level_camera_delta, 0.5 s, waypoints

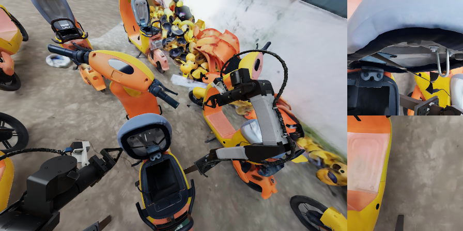R 336 424 428, -22 89 39, 88 1 47, 93. L -120 486 107, 43 58 69, 49 -79 36, 92. Camera 1355, 19 80 56, 97 -24 0

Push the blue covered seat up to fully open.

done
